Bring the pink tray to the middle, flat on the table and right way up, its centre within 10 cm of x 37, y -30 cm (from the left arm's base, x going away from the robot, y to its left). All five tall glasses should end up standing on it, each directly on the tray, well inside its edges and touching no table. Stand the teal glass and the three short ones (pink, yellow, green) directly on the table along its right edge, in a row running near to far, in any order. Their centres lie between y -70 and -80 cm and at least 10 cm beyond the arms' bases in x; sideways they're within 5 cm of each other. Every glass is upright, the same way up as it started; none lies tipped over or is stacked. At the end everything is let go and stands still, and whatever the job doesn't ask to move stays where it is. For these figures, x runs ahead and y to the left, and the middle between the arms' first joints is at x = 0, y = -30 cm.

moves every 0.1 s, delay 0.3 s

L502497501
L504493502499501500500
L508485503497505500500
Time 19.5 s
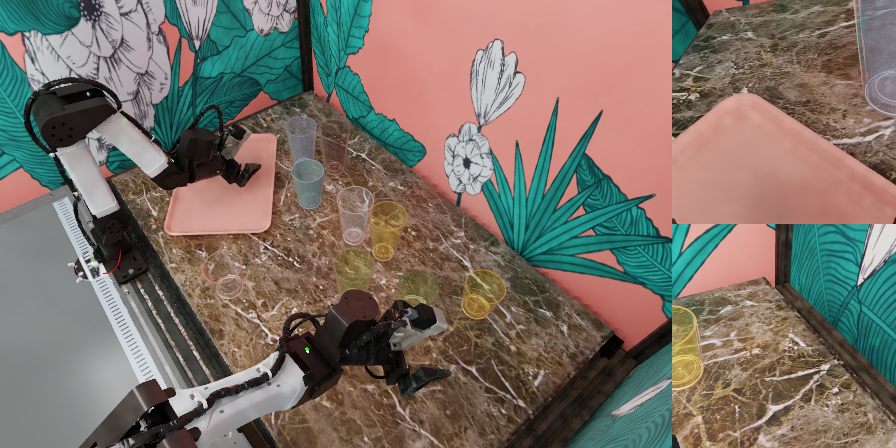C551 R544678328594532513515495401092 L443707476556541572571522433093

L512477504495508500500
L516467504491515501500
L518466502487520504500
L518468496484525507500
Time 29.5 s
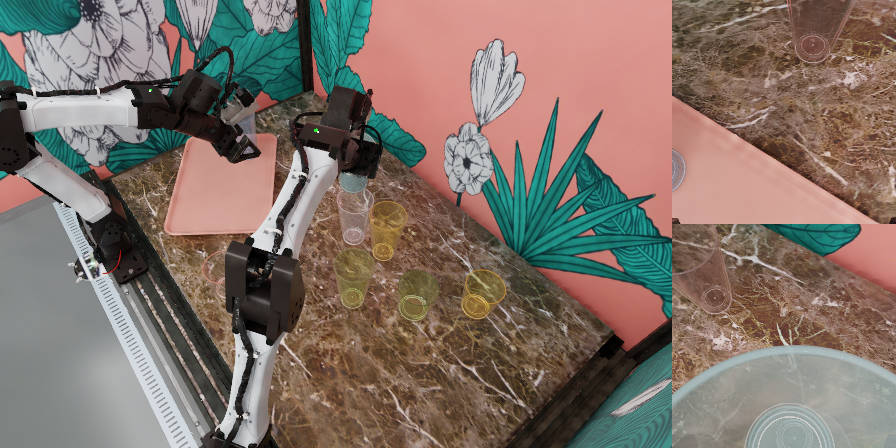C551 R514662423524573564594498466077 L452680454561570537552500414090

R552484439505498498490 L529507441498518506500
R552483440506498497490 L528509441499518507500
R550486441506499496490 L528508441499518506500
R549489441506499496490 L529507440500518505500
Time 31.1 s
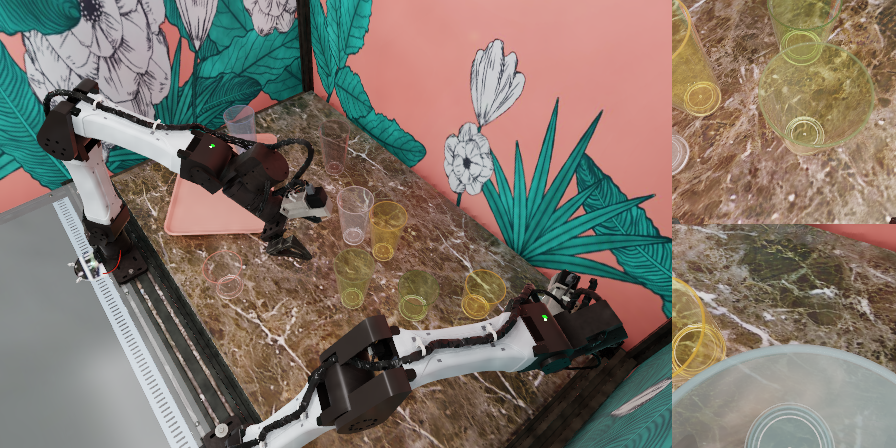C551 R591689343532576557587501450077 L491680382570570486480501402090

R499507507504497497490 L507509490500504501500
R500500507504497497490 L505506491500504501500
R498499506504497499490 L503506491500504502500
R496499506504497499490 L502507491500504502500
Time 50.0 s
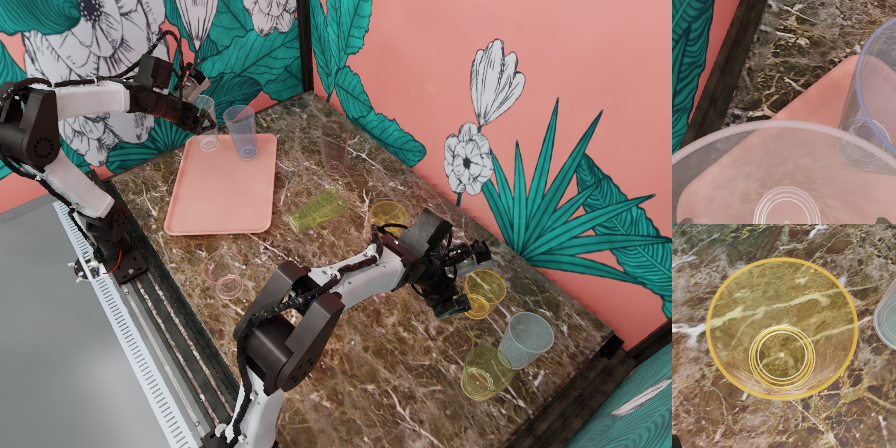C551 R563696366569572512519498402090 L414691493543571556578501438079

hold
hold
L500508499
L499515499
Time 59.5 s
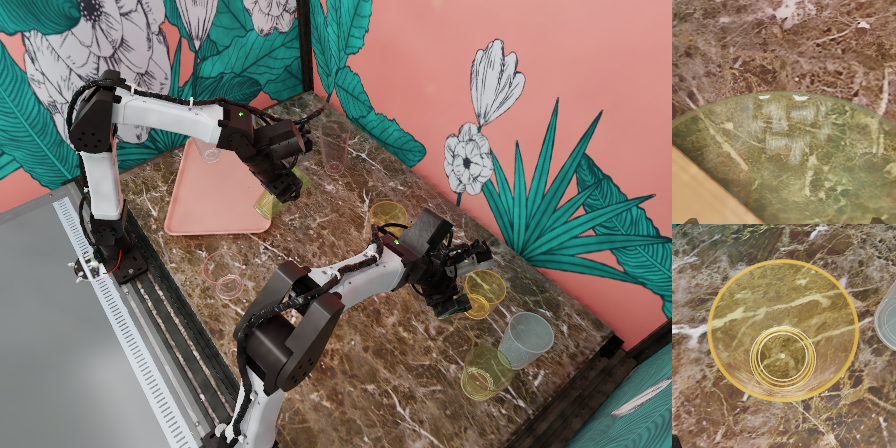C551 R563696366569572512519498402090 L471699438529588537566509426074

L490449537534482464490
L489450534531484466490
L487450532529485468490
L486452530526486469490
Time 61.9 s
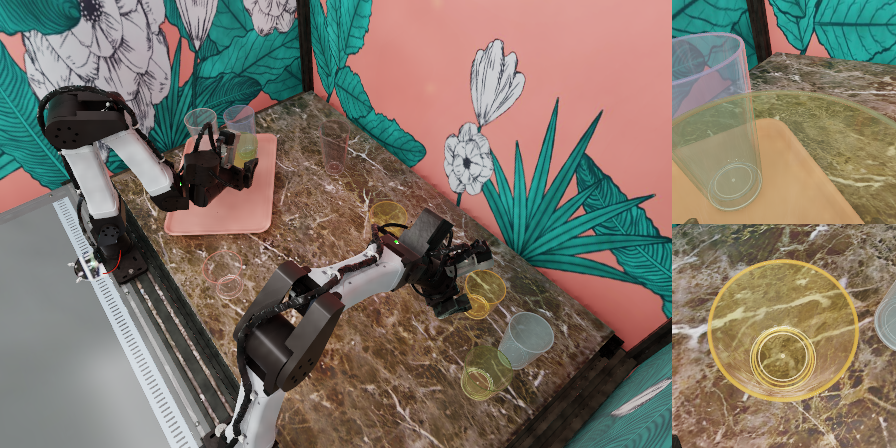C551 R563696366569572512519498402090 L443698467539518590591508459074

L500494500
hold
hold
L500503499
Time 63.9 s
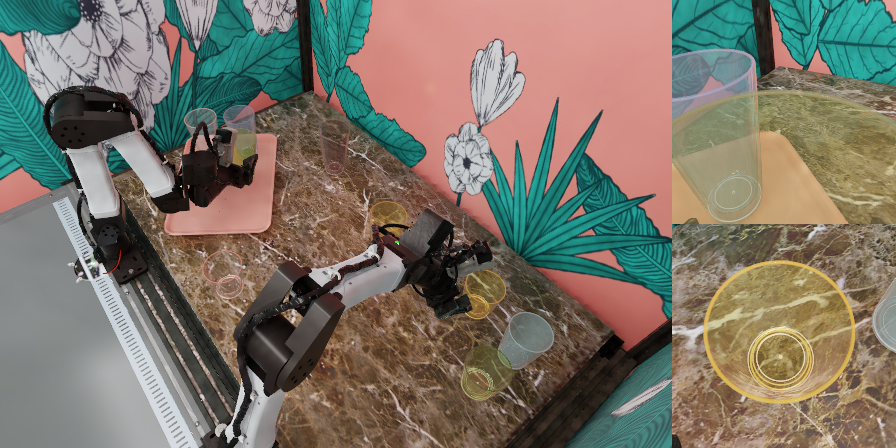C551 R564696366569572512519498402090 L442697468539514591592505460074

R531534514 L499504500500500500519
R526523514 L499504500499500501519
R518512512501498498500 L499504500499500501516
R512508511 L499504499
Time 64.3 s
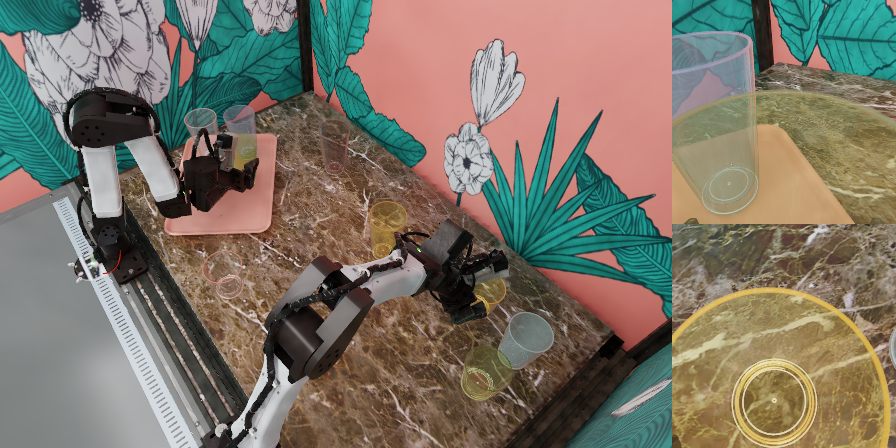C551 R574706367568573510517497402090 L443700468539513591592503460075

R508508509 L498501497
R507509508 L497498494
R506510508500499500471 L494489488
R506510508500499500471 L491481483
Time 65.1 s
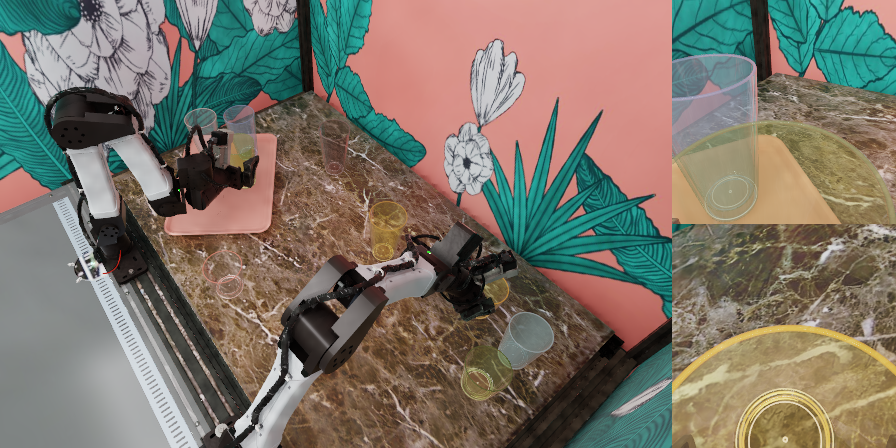C551 R580708370570571511518498402079 L442693465540510591591500459090

R447479472499498502490 L499489489494502512500
R434471465499497502490 L510487497493506512500
R431465456501497500490 L530487506488513515500
R434461449503497498490 L544492509483519518500
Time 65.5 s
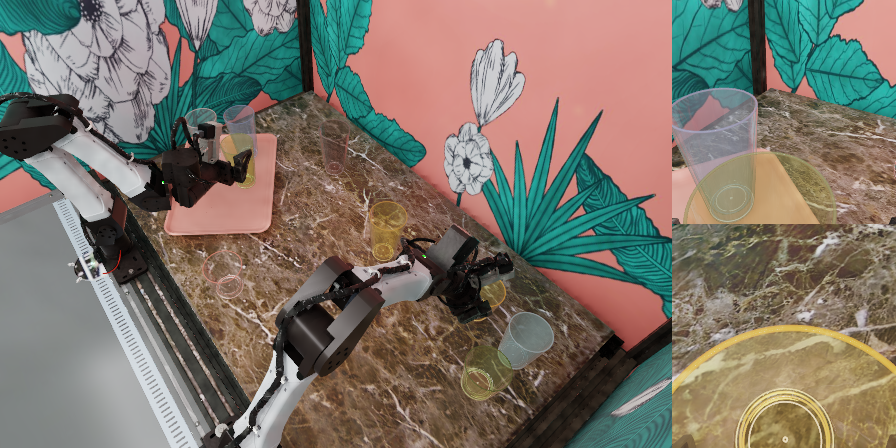C551 R576708367569571512519497402079 L440683458542509590591497458090

R444467438503497497490 L559502512477526524500
R453475430503496497490 L568511510473532527500
R472487425501497499490 L570528508472535531500
R488495423 L566537503472537532500
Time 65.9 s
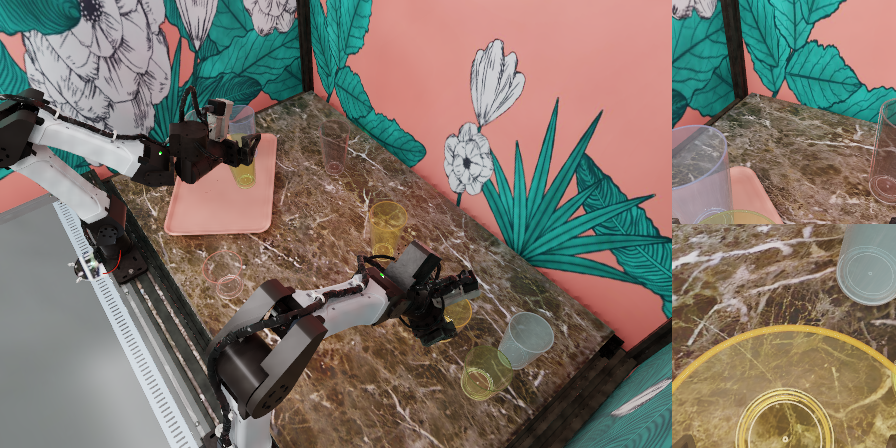C551 R553701352567573513523497403079 L450671462549518585587498450090

R504501435500496500490 L554540497475535531500
R512508446499493500490 L544535494479532528500
R513514467500491500490 L531533492484525522500
R513516483501490498490 L524532494488520517500
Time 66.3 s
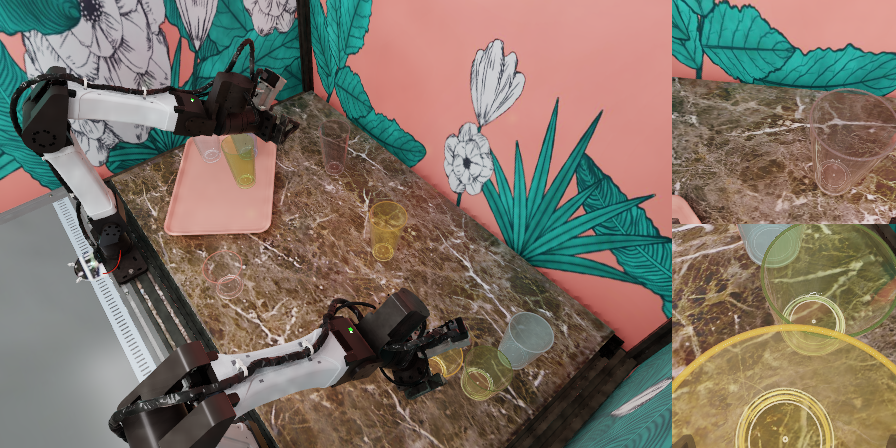C551 R546696325569572513521499402079 L474672471563548561569502428090

R507518499501490498490 L513529493491513512500
R502516506502492498490 L507524495494508508500
R501506507502495496490 L501512495496504505500
R501499505502497496490 L500503496498502502500
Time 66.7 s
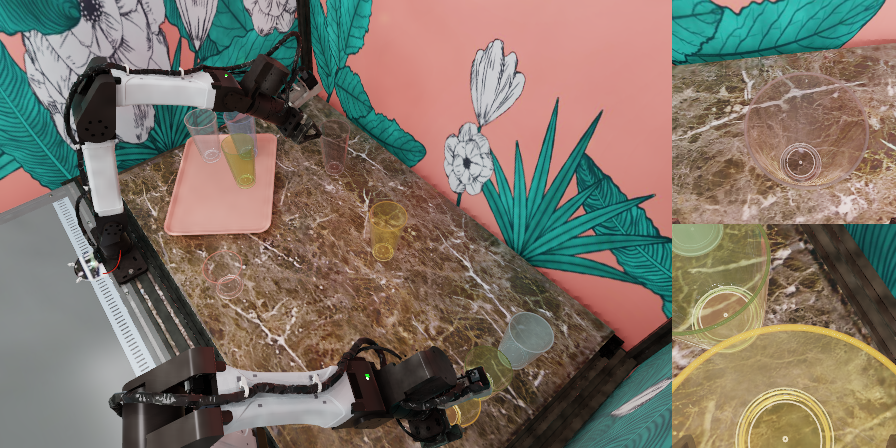C551 R551701310567574513521498402079 L487681473564566539551502414090

R501497504501498496490 L499498497
R500498502501499497490 L499498498
R499499502 L499498498
R499500502 L499498498
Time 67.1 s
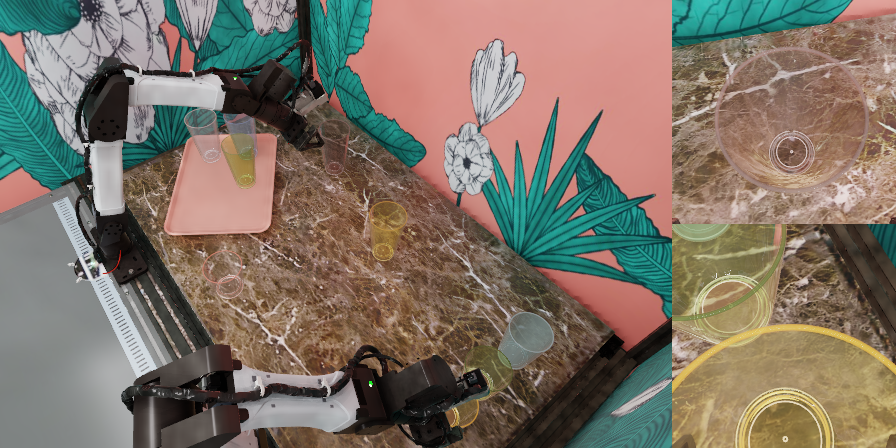C551 R551704311566573516526498403079 L488686472562570535547501412090

R499499502 L499498498
R500498502 L499498499
R500497502
R499498502
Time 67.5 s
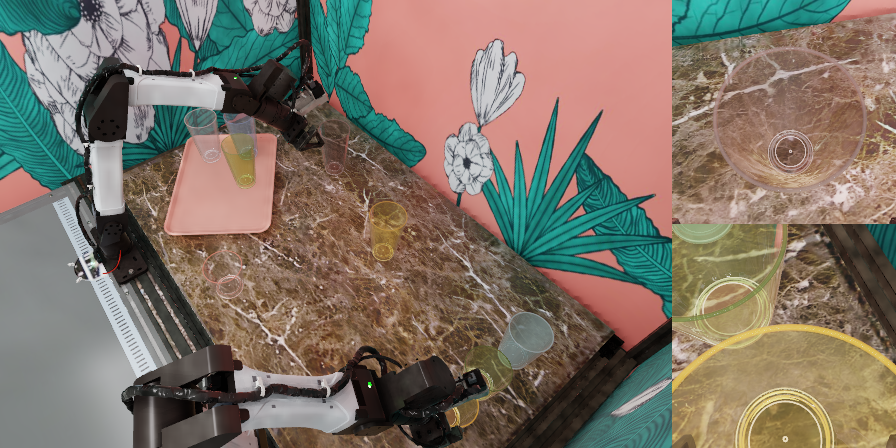C551 R551704311567572517526498403079 L488685472562571534547501412090

R499498501
R500497501
R500497500
R500498500
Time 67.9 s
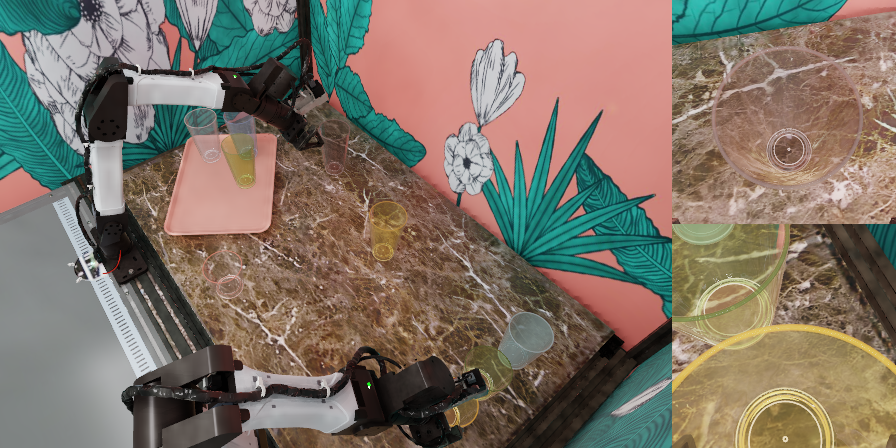C551 R551704311567572517526498404079 L488685471562571533547501412090

hold
hold
hold
hold
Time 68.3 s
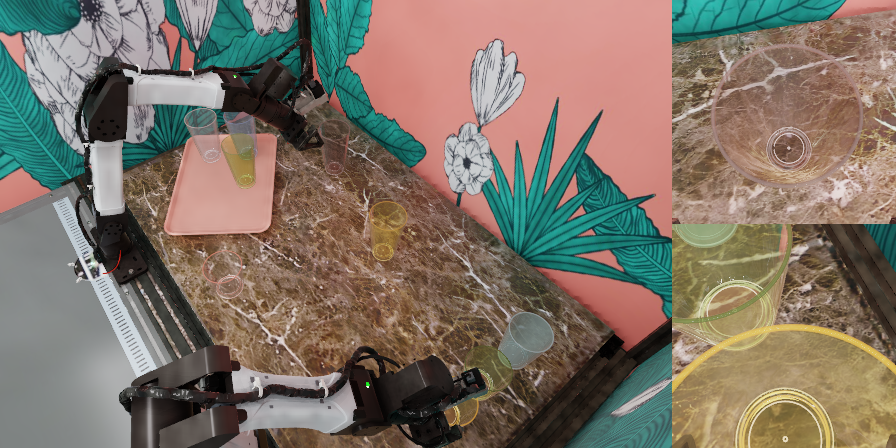C551 R551704312568571517527498404079 L487685471562571533547501412090

R500506500 L506503503
R500512500 L513506505
R500517500 L522517510
R500521500 L528529513
R501519500 L531536515
R502514500 L532536516
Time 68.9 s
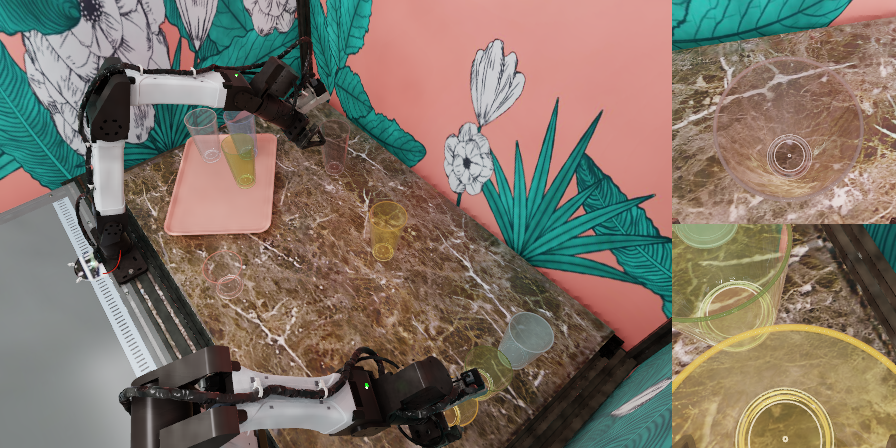C551 R551704312568571517527498404079 L490685473562571534547501412090

R502508501500500500514 L527525513
R502506500500500501514 L522515510502500497500
R501507500500500501511 L514504506502500497500
R499509499 L510498504502500497500
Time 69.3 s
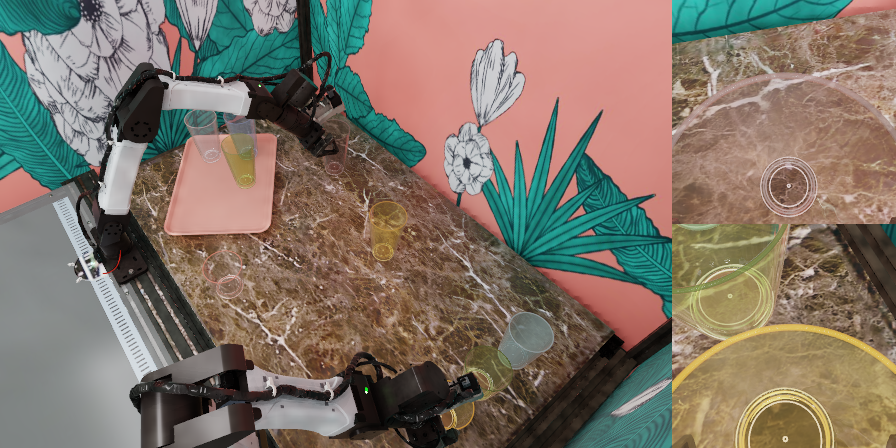C551 R551708312568571517527498404079 L498697477560574532547501412090

R495506498499500503500 L506498503
R491503497499500504500 L505500502
R483492495499500503500 L504502501501500499472
R476482493499500503500 L504502501501500499472
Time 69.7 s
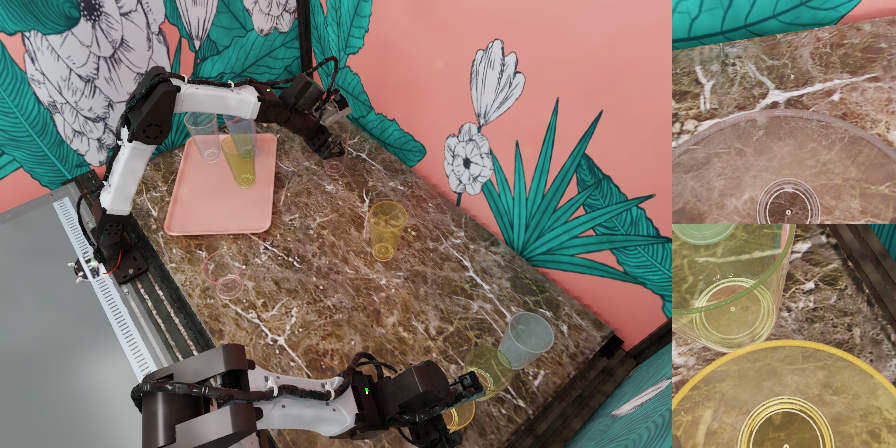C551 R552707312570569518527498404090 L501699479560573533547501412090

R470472491 L501498499501500499483
R465472490499500504500 L499493497500500499485
R460480495498497507500 L488487486500498499485
R458486501498495508500 L477479476500496499485
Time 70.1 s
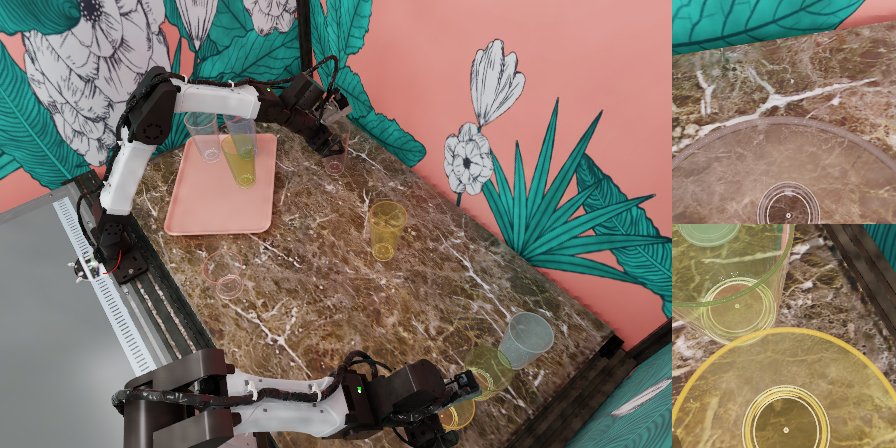C551 R549702311571568519527498404090 L502699479561572533547501412079

R451493517497487508500 L459472461500494500490
R444496529497481507500 L448464449500493500490
R435500539497474507500 L442456441501493498490
R428505541496470507500 L439451441502492496490
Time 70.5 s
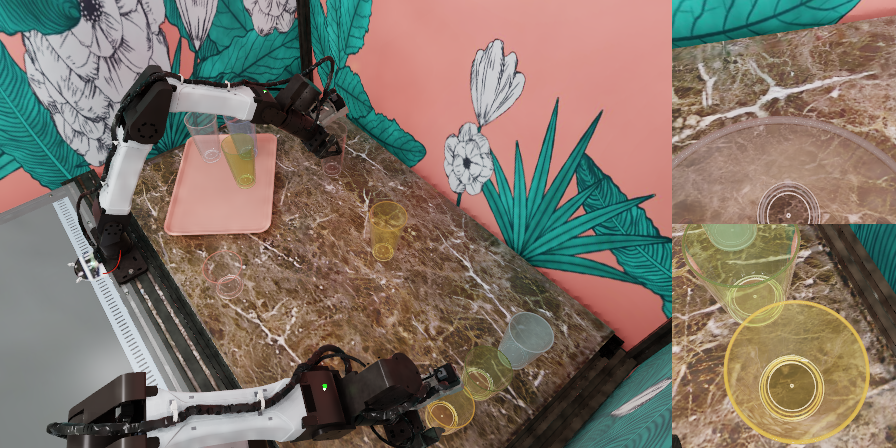C551 R539693311570568521530499405090 L498699476560573533548501412079

R423512540494467508500 L433455445502492495490
R421514538493465508500 L428464449502492497490
R422513535493465507500 L421475455501492499490
R423512533493464505500 L416483460501493500490
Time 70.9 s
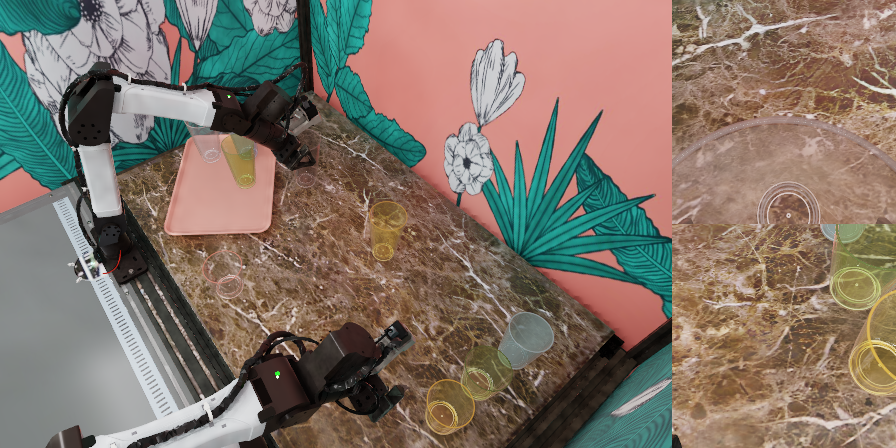C551 R520688326562567542557499418090 L481689457559573535550501413079

R423511531494464504500 L410491474500491501490
R425509529495465502500 L407497485500490502490
R427507528496467501500 L409504505500486503490
R429505528497468500500 L412511519500483505490
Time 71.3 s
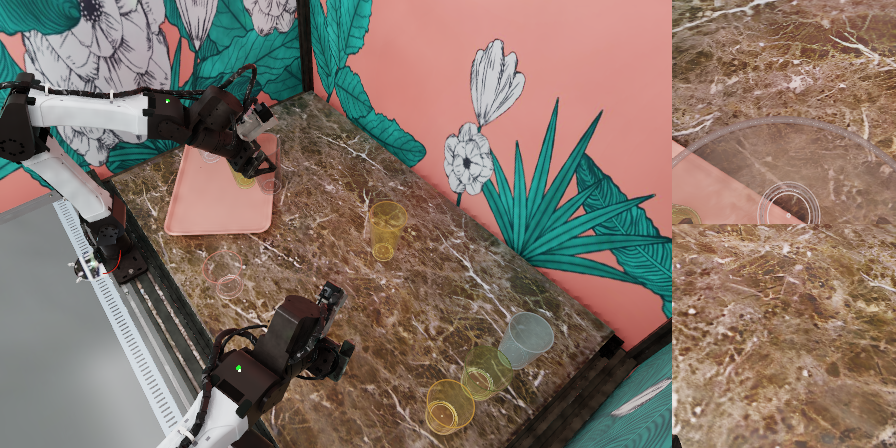C551 R494689342536569562587499451090 L458679441561570537552500415079

R433502529498471500500 L423519537500481506490
R436496532501474499500 L435523544499482506490
R444490533504479500500 L455526546498487505490
R450487535507482500500 L472524546499492503490
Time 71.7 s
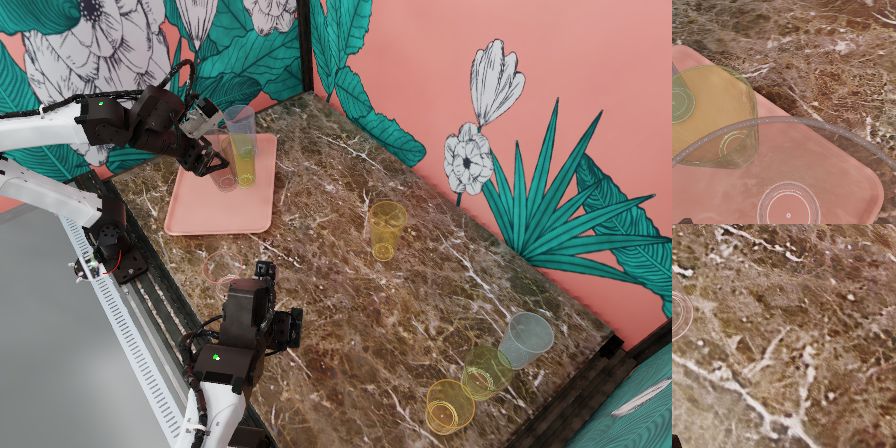C551 R467691352505572569600499494090 L431676443557568546564499423079

R467490533507490501500 L490523535500498501490
R477496532506494501500 L502522528502502499490
R488497527506498501500 L507517515503504497490
R493496522506499501500 L507509507504504495490
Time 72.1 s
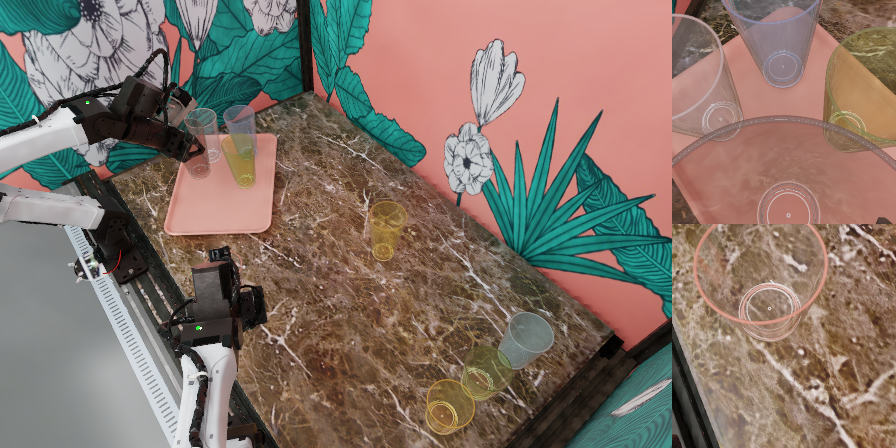C551 R447695360486575565598499522090 L413683460540572556580502440079

R496491516506500500500 L506501504505502495490
R498491510504500500500 L505498502504502496490
R499493506 L503497501503501497490
R500494505 L502497500503501498490
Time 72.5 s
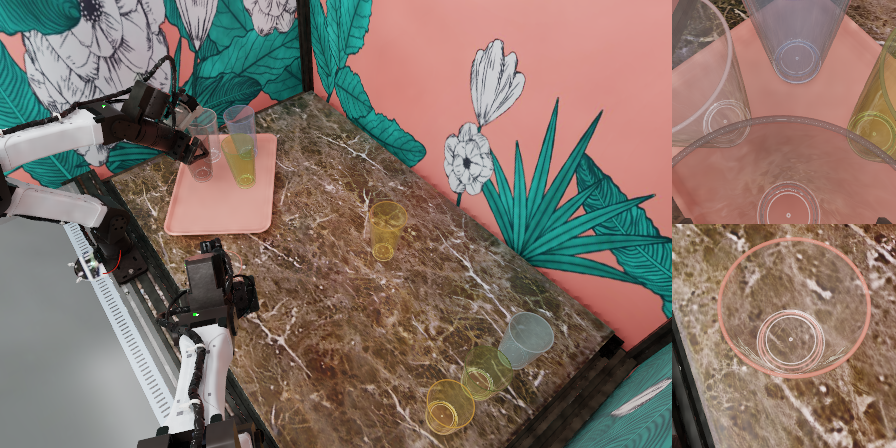C551 R443697366483573566597499525090 L414691465540574554579502439079

R500494504 L501498500
R501495504 L501498500
R500494504
R500496503
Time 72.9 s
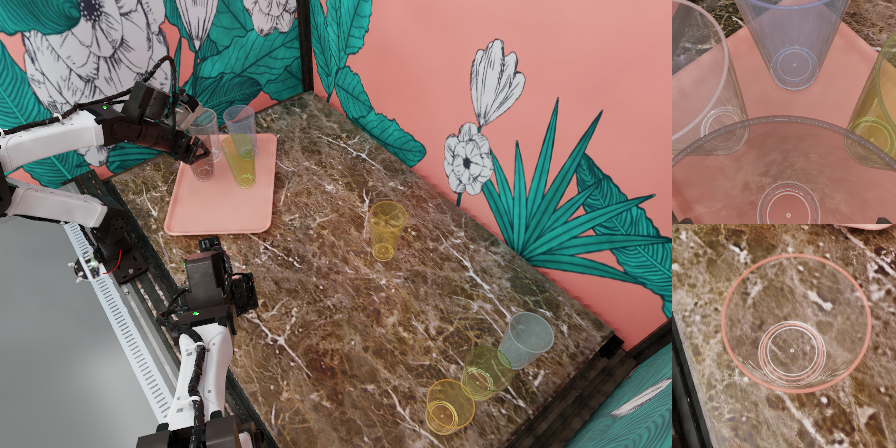C551 R443697367483572567597499526090 L414691465541573555579501439079

R501498502
hold
hold
hold
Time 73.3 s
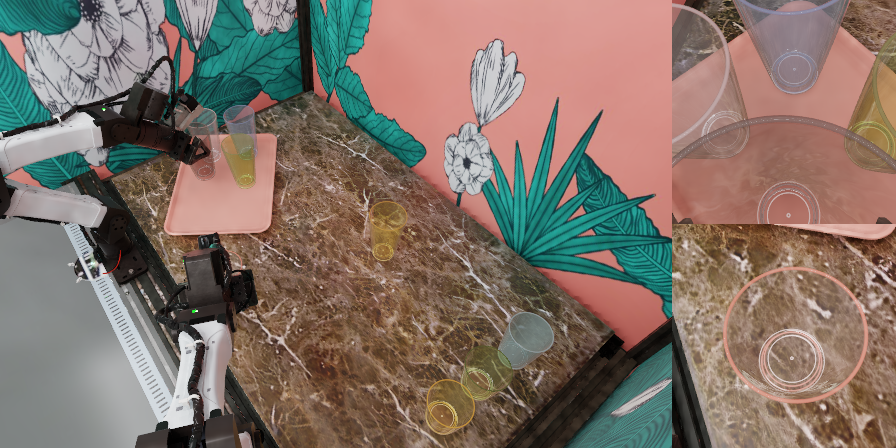C551 R442695368483571568597499526090 L414690466542571556579502438079

hold
R500505505 L500508500
R499510511 L500515500
R496520523 L500520499
R494526533 L501520500
R492528539503501501500 L502513502
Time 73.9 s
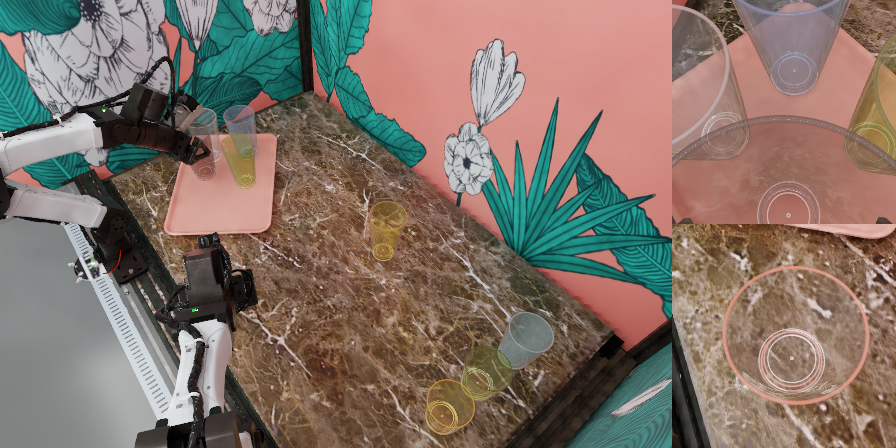C551 R442696369483572567597499526090 L414692466543571556579502438079

R491524542506501501500 L502507504
R492513537508501502500 L502502504501500499514
R494505531508501502500 L501502503500500499514
R497497521507501502500 L501502501499500500512
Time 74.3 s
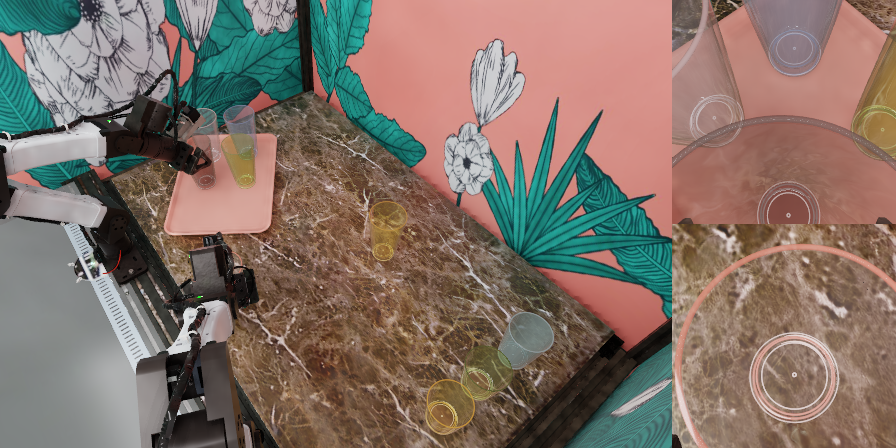C551 R440709376484576563597499526090 L414698465542572556579502438079

R499494513506501501500 L500505499
R500495507504501501500 L497503496497500502500
R501498503 L495501494497500502500
R501499502501501500471 L491492488497500502500
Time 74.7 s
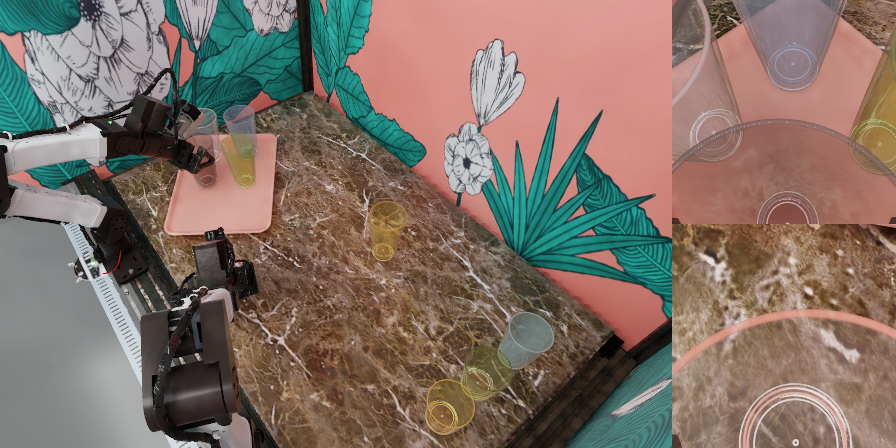C551 R439712384483573566597499526090 L415697466544569557578501438090

R501500501501501500471 L487484483497500502500
R504496499500502500483 L483475478497500502500
R506492497500503500482 L481470475497500502500
R515487490500506500482 L484475472495501504500
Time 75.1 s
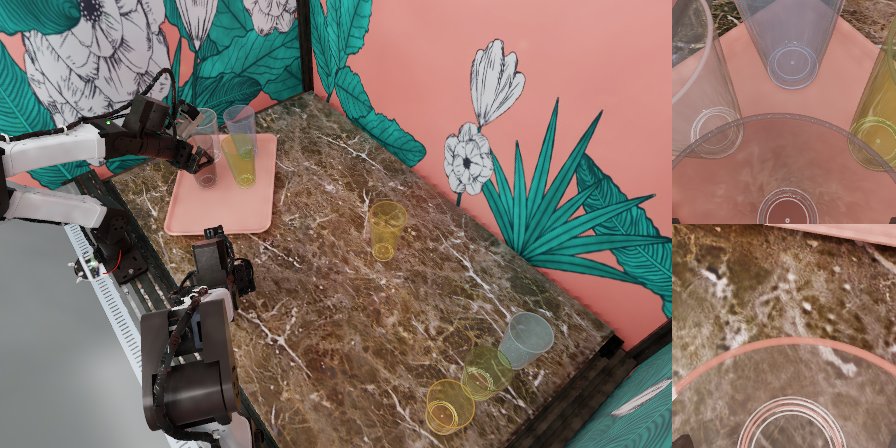C551 R438711385483572567597499526080 L414695465544569558578501438090

R523482484500509500490 L488481471493502505500
R535480476501514501490 L505488471492506506500
R541485468499517501490 L519491471492509507500
R549493458497520500490 L538492469493514507500
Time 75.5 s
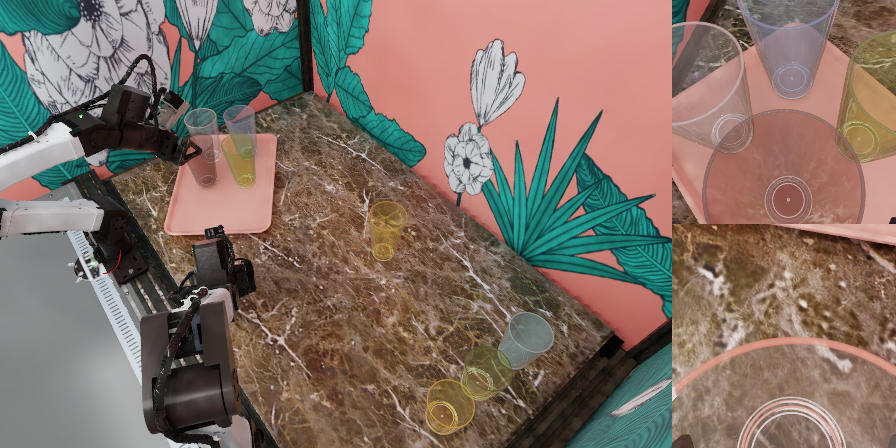C551 R440710384484572568597498524080 L411682460547564560578501437090

R555495454496523500490 L549491470494515507500
R563495447496527501490 L558491470496516506500
R568494442495530501490 L562491470497515505500
R570498436495533501490 L565492471499514504500
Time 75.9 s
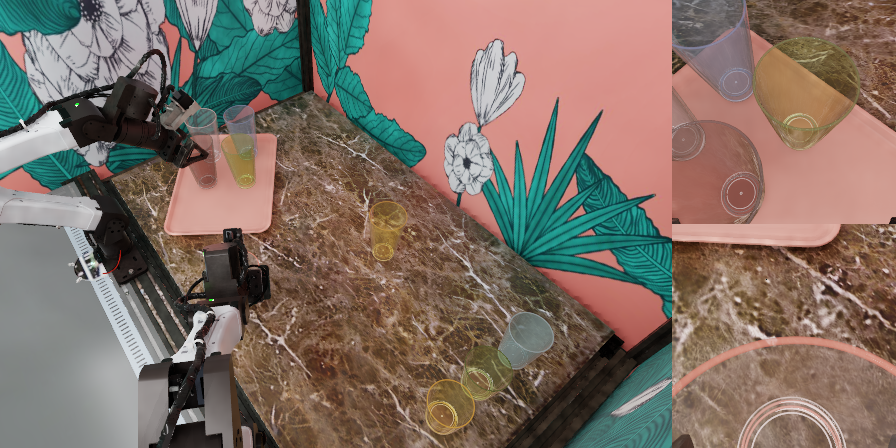C551 R453702377496569573600498508080 L422677449555568548565500424090

R569502432494534501490 L568490471500514502500
R566510428492535502490 L571489471500513500500
R563513426492536503490 L572491470500513499500
R559516425492537504490 L572494469501513498500
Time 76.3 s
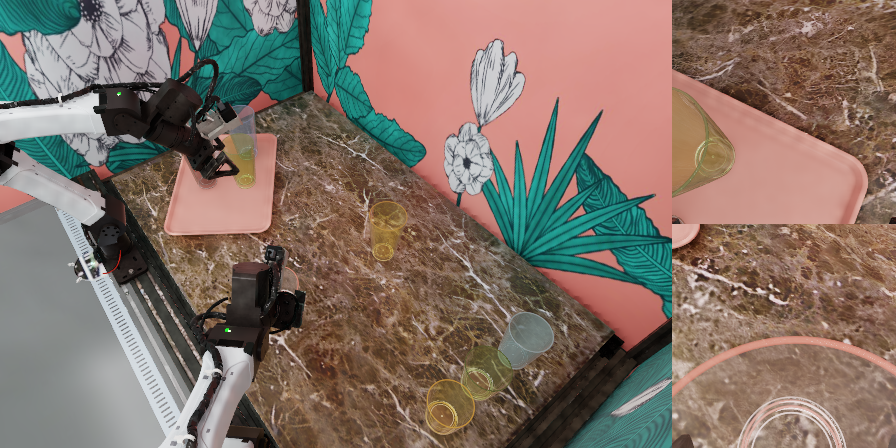C551 R476695363519566572597499475080 L444677437559575530545501411090

R555517424493538505490 L572497467501514498500
R551517424495537505490 L573498465501515498500
R547516425496536505490 L575499463501516497500
R541516429498533505490 L573501463501517497500
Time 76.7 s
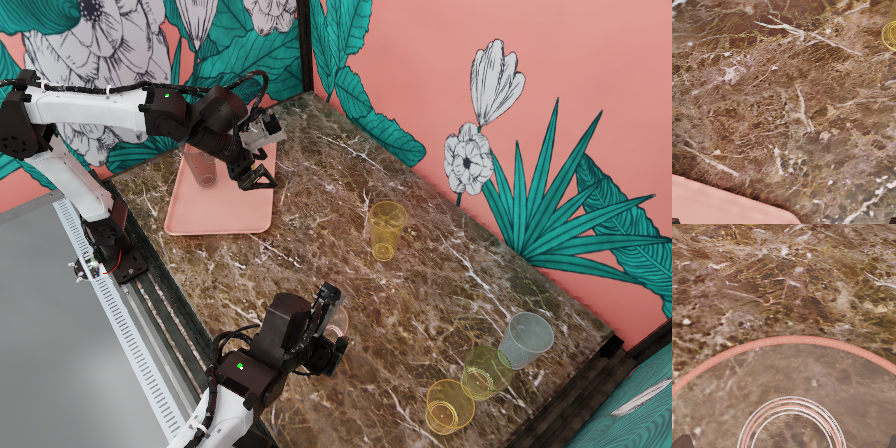C551 R500693341548567557577499437080 L468676427563575519529501404090

R538514434499530504490 L571504463500518497500
R533514443500524503490 L563508468500516497500
R531513452500519501490 L556512472500514498500
R523513469501512499490 L543516480500509499500
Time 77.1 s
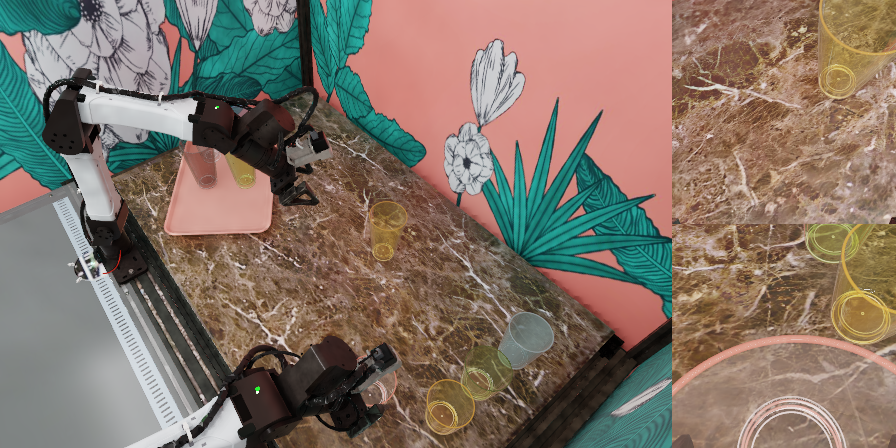C551 R519695314567570527539498408080 L492677415567573509513501401090

R518515481502506497490 L534518487500506500500
R510514494502501496490 L522516492500504500500
R505514500502499497490 L515512495
R503508504502498497490 L509506496
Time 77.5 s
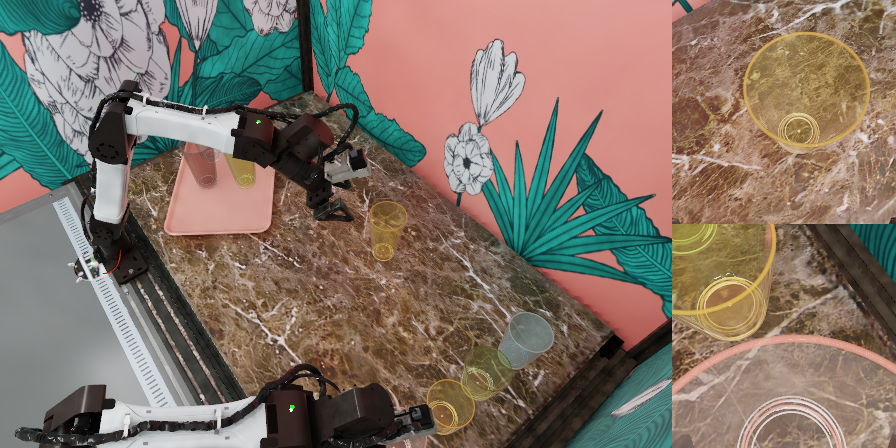C551 R528701297567574507513497401080 L510682408570571501500501400090

R502504504502498497490 L506502496
R501502504501498498490 L504500497
R499503503 L504501497
R498504503 L503502497
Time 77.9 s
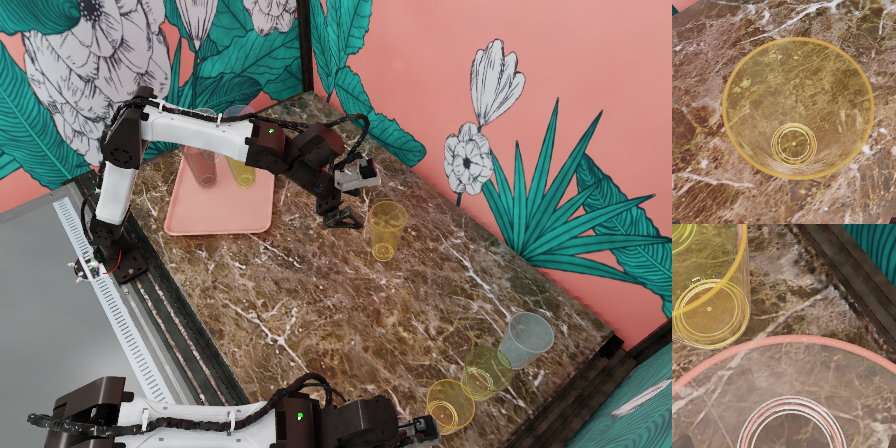C551 R530704295569573506511497401080 L514686407570571499498501400090

R497504503 L503502497
R497504503 L501503497
R498502502 L500504497
L498504498
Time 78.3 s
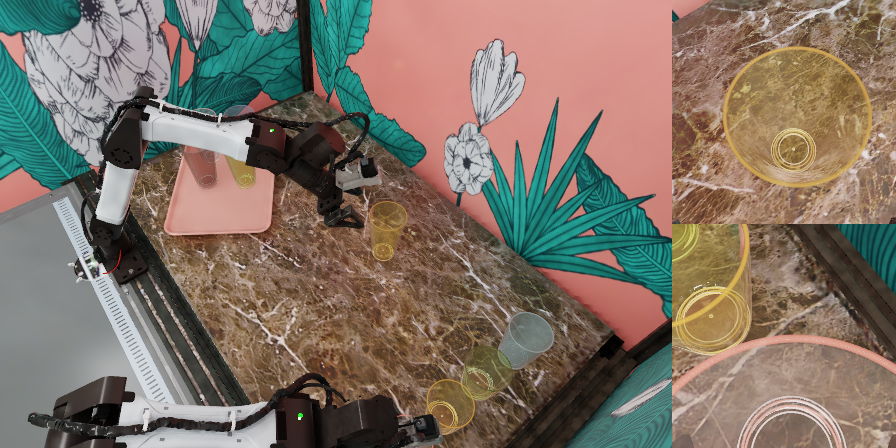C551 R531704295570572506511497401080 L515685407571570499498501400090

R501498501 L498503498
L498502500
L498502500
L498502500
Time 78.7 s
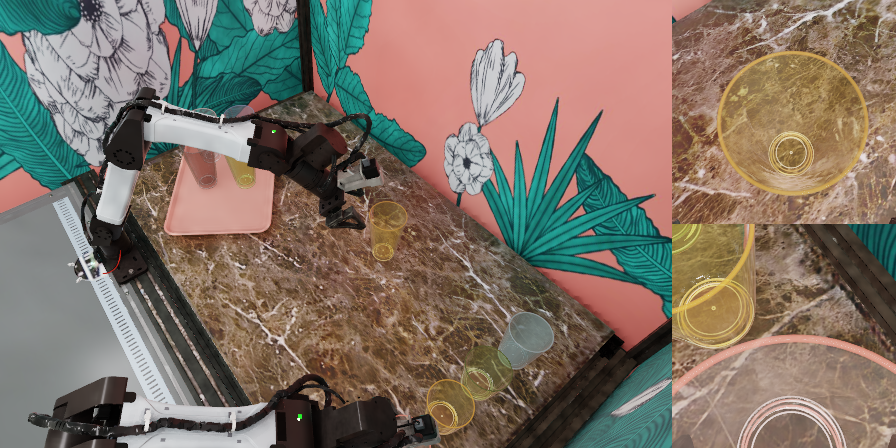C551 R530705295569572507512498401080 L516685407571570499497501400090

hold
hold
hold
hold
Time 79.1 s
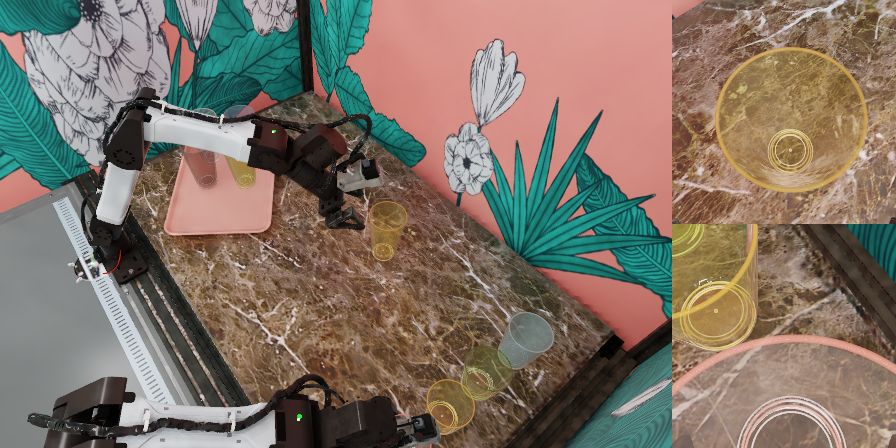C551 R530705296569572508513498401080 L515685407570571498497501400090

R500507500 L506504499
R499514500 L513507497
R499521500 L524517496
R500523500 L531525496
R503515500 L533531498
